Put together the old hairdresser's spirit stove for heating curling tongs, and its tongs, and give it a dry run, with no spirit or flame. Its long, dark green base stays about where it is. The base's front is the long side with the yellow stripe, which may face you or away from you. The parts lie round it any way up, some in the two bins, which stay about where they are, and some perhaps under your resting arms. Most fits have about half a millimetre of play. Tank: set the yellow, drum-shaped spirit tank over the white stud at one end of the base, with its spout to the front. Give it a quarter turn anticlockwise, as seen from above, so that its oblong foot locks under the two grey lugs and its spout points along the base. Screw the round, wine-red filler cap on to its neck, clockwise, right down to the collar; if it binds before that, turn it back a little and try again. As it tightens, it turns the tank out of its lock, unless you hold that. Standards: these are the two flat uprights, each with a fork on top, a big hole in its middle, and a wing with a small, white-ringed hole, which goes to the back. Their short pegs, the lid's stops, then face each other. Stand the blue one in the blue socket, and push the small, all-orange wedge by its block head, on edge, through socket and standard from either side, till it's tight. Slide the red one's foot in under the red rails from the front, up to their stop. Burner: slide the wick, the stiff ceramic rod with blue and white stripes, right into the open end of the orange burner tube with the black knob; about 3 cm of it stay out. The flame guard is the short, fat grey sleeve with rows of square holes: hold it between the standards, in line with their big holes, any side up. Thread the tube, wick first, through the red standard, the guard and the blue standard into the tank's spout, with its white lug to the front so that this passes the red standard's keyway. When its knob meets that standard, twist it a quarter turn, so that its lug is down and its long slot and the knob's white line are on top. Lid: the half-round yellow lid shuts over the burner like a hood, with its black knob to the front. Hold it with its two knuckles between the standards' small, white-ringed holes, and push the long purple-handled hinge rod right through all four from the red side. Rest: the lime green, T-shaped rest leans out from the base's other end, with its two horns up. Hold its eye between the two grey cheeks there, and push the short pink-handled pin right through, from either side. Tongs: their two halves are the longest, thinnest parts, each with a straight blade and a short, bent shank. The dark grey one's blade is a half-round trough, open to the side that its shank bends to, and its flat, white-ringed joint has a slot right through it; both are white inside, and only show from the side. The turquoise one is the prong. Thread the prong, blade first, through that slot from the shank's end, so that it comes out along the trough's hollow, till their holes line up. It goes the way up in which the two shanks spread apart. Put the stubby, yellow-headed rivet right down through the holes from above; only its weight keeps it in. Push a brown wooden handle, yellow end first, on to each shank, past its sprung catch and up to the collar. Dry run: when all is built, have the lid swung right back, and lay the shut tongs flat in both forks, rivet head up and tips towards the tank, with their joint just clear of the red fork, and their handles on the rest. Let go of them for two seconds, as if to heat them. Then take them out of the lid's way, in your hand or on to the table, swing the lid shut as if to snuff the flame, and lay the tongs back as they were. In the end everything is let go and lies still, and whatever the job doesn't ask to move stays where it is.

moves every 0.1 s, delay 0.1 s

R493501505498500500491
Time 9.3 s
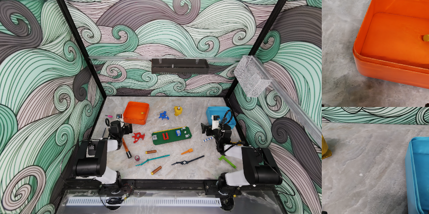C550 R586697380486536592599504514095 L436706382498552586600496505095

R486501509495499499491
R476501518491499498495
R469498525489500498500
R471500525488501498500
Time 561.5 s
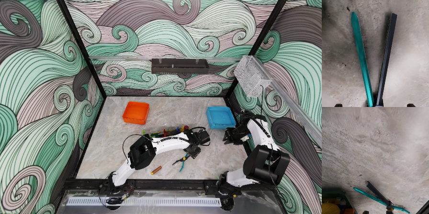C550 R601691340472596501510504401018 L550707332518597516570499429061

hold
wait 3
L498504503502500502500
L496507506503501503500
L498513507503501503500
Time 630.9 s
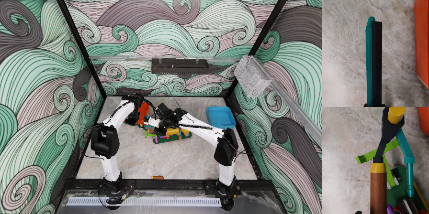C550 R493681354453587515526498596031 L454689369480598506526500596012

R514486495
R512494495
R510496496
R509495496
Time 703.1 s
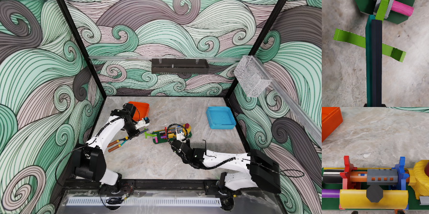C550 R527689351484545588598497519038 L466691352523597510550497414012

R489498516503497504500
R491495513503497504500
R493494508502498504495
R495494506502498503495
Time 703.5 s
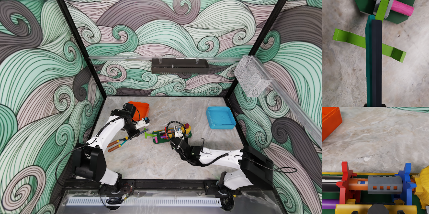C550 R526691355483545588598497520037 L466691352523597510550497414012

R496496504501498503495
R497496504501499502495
R498497503501499502495
R498497503501499502495
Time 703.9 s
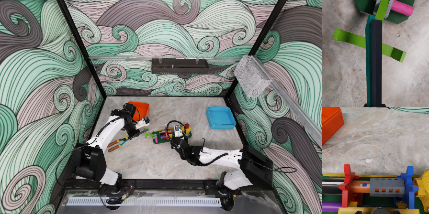C550 R525691356482544588598498521030 L466691352523597510550497414012

R498497503501499502495
R499498502501499501495
R500500501500499500495
R500501500500500500495
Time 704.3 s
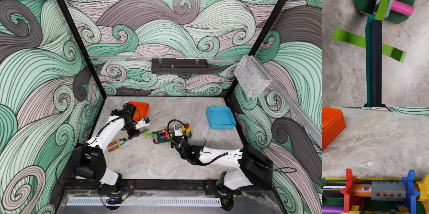C550 R524690357481543588598499522023 L466691352523597510550497414012

R501501499500500500495
R500501499500500500495
R501502499500500500495
R500502498500500500495
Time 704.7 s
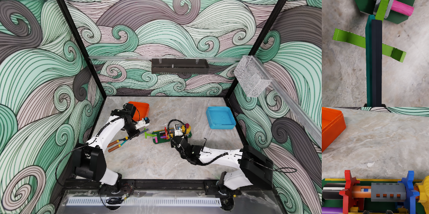C550 R525690357481543588598500522017 L466691352523597510550497414012

R500502498500500500495
R500502499500500500495
R501502500500500500495
R502503502497501500509
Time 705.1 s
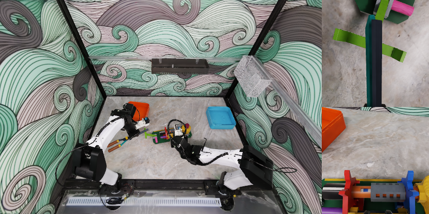C550 R525689357481543588598500521016 L466691352523597510551497414012

R502504503494501499500
R500504508490501498500
R498503513486500497500
R497504518482500496500
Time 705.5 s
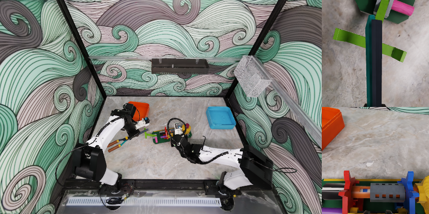C550 R525689359482546587598500521016 L466691352523597510551497414012

R496507519479499496500
R496510519478498495500
R497513516477497494500
R497516514476497494500
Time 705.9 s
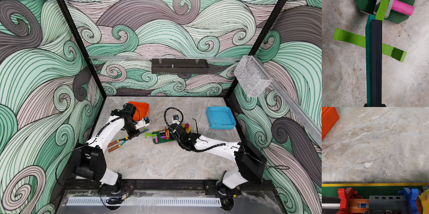C550 R523689367484560578598500520016 L466691352523597510551497414012

R498518512475497494500
R498520510475498494500
R499522508475498494500
R500523505475498495500
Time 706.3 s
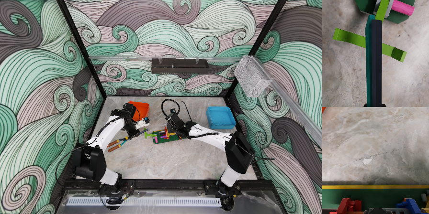C550 R521693374487576564598500520016 L466691352523597510551497414012

R500525503475498495500
R501525500475498495500
R501526498475498495500
R502524495478498496500
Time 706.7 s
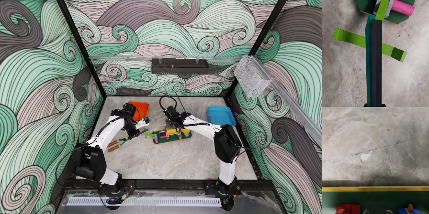C550 R520700379490588547598501520016 L466691352523597510551497414012

R502521492480498496500
R503516490483499497500
R503512490486500498500
R503509489489500498500
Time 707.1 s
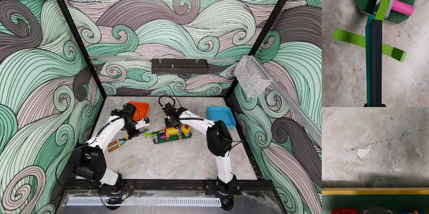C550 R520706381492594533598501519016 L466691352523597510551497414012

R504505489492500498500
R503504489493500498522
R503504489493500498522
R504503490494500498513
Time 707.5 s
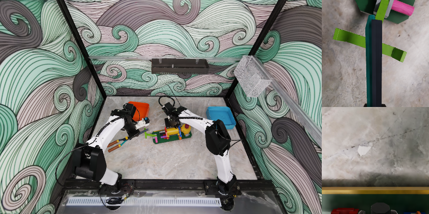C550 R520707380492595530598502520031 L466691352523597510551497414012

R504502492495500498500
R504500494497500499500
R503500497
R500493496
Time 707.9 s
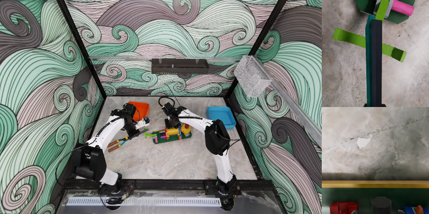C550 R520707378493596526598502520037 L466691352523597510551497414012

R498485494501499500500
R499474491
R501466489
R501461489
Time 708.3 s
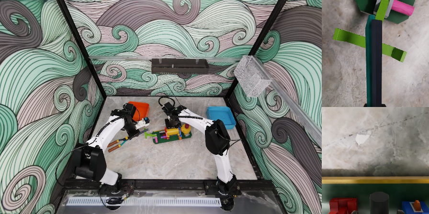C550 R521706377494597524598501520037 L466691352523597510551497414012

R500458489503500502500
R500467495505500502500
R501478501505501501500
R502487504506501499500
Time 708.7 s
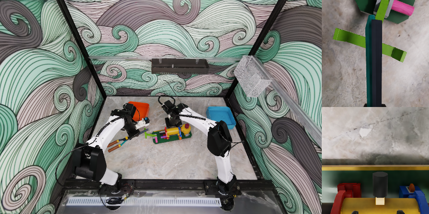C550 R521700375494597524598501520037 L466691352523597510551497414012

R501488504505501499500
R501488505506500500500
R500488504505500500500
R500489504505500500500
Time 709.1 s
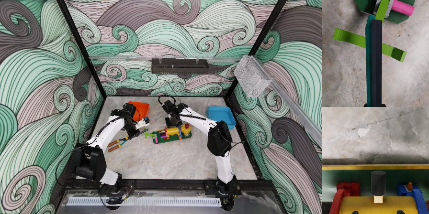C550 R521699375495597524598501519037 L466691352523597510551497414012

R500489504505500500500
R500489504505500500500
R499489503505500500500
R499489503504500501500
R498490502504500502500
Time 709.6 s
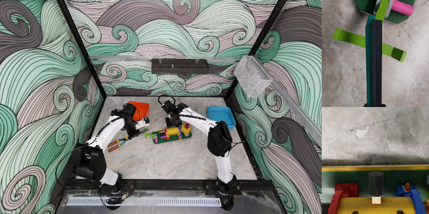C550 R522699375496597525598499519037 L466691352523597510551497414012

R499492503503500502500
R499496502
hold
R501504499
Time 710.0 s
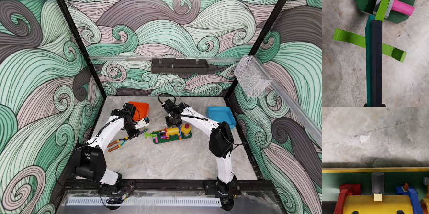C550 R521695376494595529598500519037 L466691352523597510551497414012

R501504499
R501504499
R501504499
R501504499
R501504499
R501504499
R501504499
R500503499
R500502500
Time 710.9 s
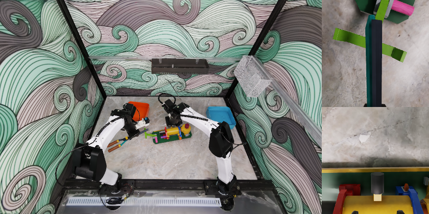C550 R521696376494596529598500519037 L466691352523597510551497414012

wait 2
R500501503
R500501506498500500500
R499500508
R498500506
R500503503
R501504501497499499500
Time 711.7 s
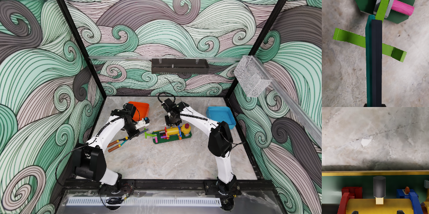C550 R521695377494595530598500519037 L466691352523597510551497414012

R501504500497499499500
R500504501497499499500
R500504501
R500504501
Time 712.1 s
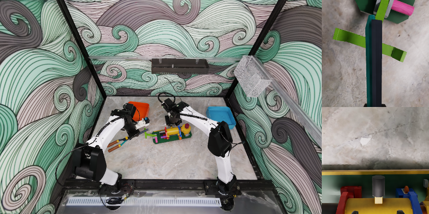C550 R521695377494596529598500520037 L466691352523597510551497414012

R501502500
hold
hold
hold
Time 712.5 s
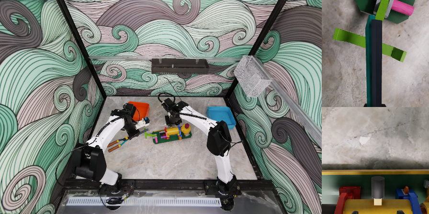C550 R521696377495596527598500520037 L466691352523597510551497414012

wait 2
R502504501501501498500
R505507502501501497500
R505511503501501497500
R504515504502501497500
R504524507502501497500
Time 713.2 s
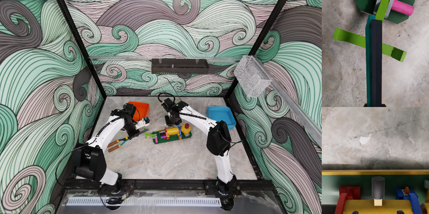C550 R521697377495596527598500520037 L466691352523597510551497414012

R504532509501501497500
R503532511501501497500
R503529511502501498500
R501520507503502499500
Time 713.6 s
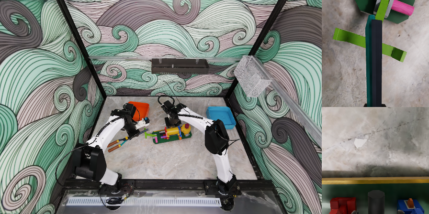C550 R521705379497597526598498520037 L466691352523597510551497414012

R499514504503502500500
R499508503503502499495
R500506502502502499495
R501506500501502498495
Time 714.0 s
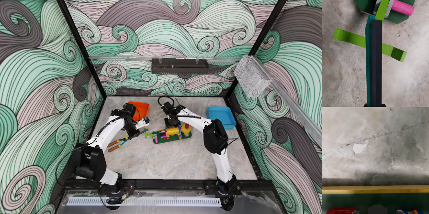C550 R521707380496596527598499519035 L466691352523597510551497414012

R502506500501502498495
R501505500501502499495
R501504500502502499495
R501504500501501499495
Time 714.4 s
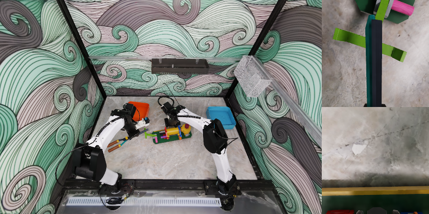C550 R521708381496596527598499519028 L466691352523597510551497414012

R502503499501501499495
R501501500501501499495
R501501500500500500495
R500499500500500500495
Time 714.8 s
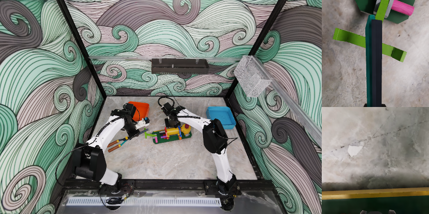C550 R522709381497596528598498517021 L466691352523597510551497414012

R500499499500500500495
R501499499500500500495
R502500499500500499495
R502499499500500499495
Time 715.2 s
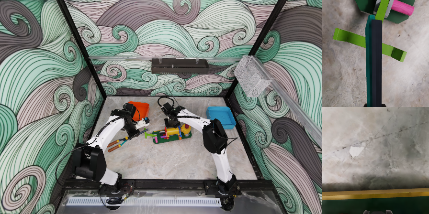C550 R521709381497596528598498518016 L466691352523597510551497414012

R501499499500500499495
R501493499502500500509
R500486498505500501500
R501479497510500503500
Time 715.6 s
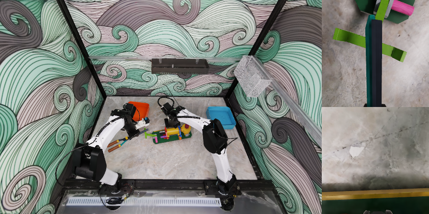C550 R521709381497596529598498517016 L466691352523597510551497414012

R501473496514500503500
R501466494517500504500
R502463492518500504500
R503461488520501505500
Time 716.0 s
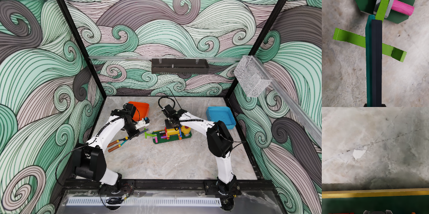C550 R521705380494591541598498518016 L466691352523597510551497414012

R504462485520501505500
R504466483520501505500
R504470483520501505500
R506474483520501504500
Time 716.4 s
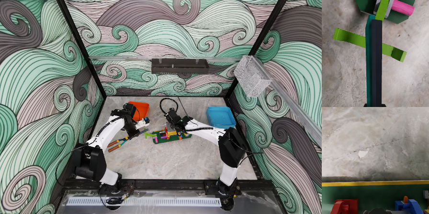C550 R522697374490581557598499518016 L466691352523597510551497414012

R506475482521500504500
R506478482521501504500
R506479481522501504500
R507482482522502504500
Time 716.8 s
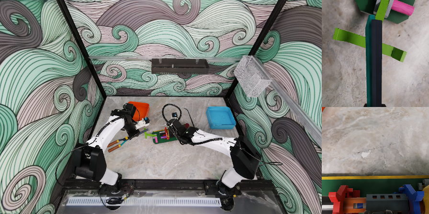C550 R524693367487568572598499519016 L466691352523597510551497414012

R507484481522502505500
R506486485520502505500
R506487487518502504500
R505487493515502503500
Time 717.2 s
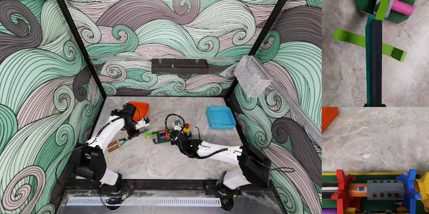C550 R525692359484554583598500520016 L466691352523597510551497414012

R504487497512502502500
R503486501509502502500
R503486501507502501500
R503487501506502501522
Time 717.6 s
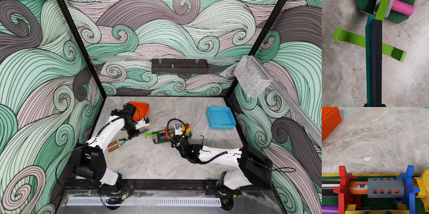C550 R526692357483547586598500520016 L466691352523597510551497414012

R503487501505503500522
R501486502505502501513
R498485502504501502500
R497487502503500503500
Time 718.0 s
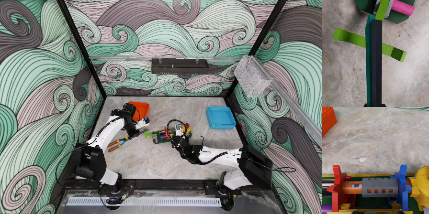C550 R527692357486546588598497517037 L466691352523597510551497414012

R496489501502499503500
R497492497
R499494494500500503500
R501492487
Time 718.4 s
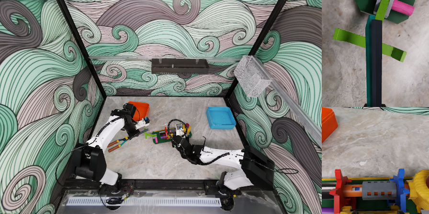C550 R527689357485544589598498518037 L466691352523597510551497414012

R504493483
R506495481
R507500486498502499500
R508503489497503499500
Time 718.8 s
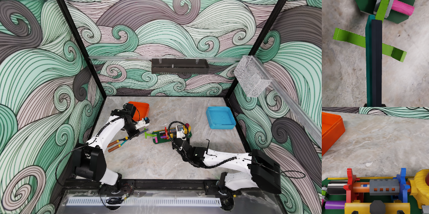C550 R527684352482541589598501519037 L466691352523597510551497414012

R508505491497502498500
R507503491498502499500
R506501491
R502502495498501500500
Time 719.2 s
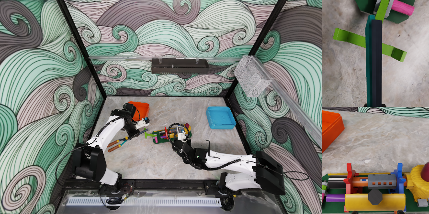C550 R528684349483542589598500519037 L466691352523597510551497414012

R499504499497500499500
R497504501497499499500
R497503502497499499500
R496503501
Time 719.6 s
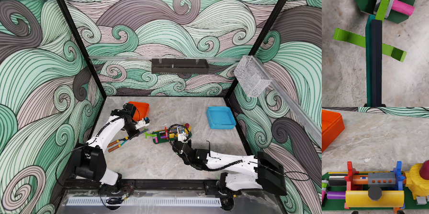C550 R528683348483542589598499519037 L466691352523597510551497414012

R496504501
R496504500497499500500
R496505501
R496504501
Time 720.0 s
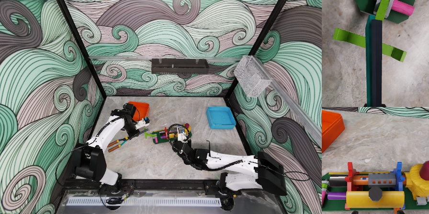C550 R528683348483542589598499519037 L466691352523597510551497414012

R496505500
R497506500
R499505500
R500502500
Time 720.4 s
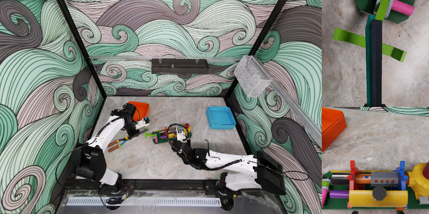C550 R527684348482544588598499520038 L466691352523597510551497414012

hold
hold
hold
hold
